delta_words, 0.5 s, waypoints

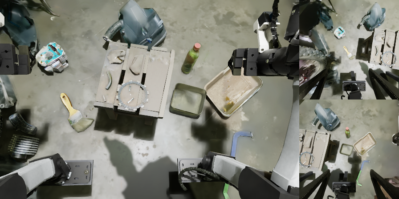R 302 469 277, 1 89 46, 100 -2 3, 93. L -314 463 260, -2 88 48, 100 0 3, 93. Camera 1020, 6 94 33, 100 -7 0

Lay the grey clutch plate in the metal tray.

R left 51 down 21 near 3 tipnear 1 ccw 2 close 14
